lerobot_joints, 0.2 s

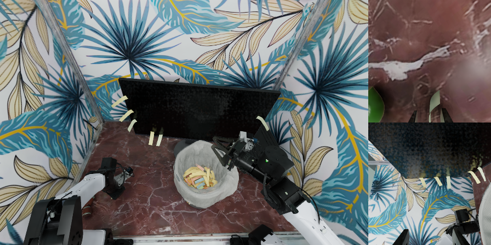R joints 27 48 54 -7 -20 88, 257 -113 396, 68 73 -3, -2 -3 -100, 47. L joints 5 80 37 -36 -1 42, 235 325 18, 16 2 -99, -60 -79 -12, 23. Camera -74 21 847, 69 -4 -72, -2 -100 3
{"right_j1.pos": 27.0, "right_j2.pos": 48.2, "right_j3.pos": 54.2, "right_j4.pos": -7.5, "right_j5.pos": -19.7, "right_j6.pos": 88.2, "right_grip.pos": 50, "left_j1.pos": 4.9, "left_j2.pos": 80.2, "left_j3.pos": 36.6, "left_j4.pos": -36.0, "left_j5.pos": -0.5, "left_j6.pos": 41.6, "left_grip.pos": 24}

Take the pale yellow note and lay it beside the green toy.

{"right_j1.pos": 26.7, "right_j2.pos": 48.1, "right_j3.pos": 54.4, "right_j4.pos": -7.0, "right_j5.pos": -19.0, "right_j6.pos": 89.1, "right_grip.pos": 50, "left_j1.pos": 5.7, "left_j2.pos": 79.5, "left_j3.pos": 37.3, "left_j4.pos": -40.8, "left_j5.pos": 0.0, "left_j6.pos": 43.9, "left_grip.pos": 24}
